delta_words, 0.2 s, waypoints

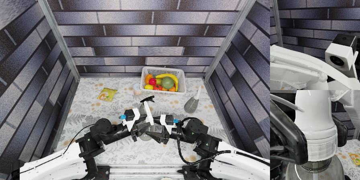R 65 559 255, -96 1 26, 26 -2 96, 62. L 59 499 253, 93 -10 35, 35 0 -94, 31. Camera 884, 0 77 63, 100 0 0

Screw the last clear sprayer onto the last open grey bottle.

R right 4 down 28 away 10 tipnear 4 cw 15 tipright 3 close 41 L left 1 down 21 away 12 tipnear 1 ccw 15 tipleft 4 close 31
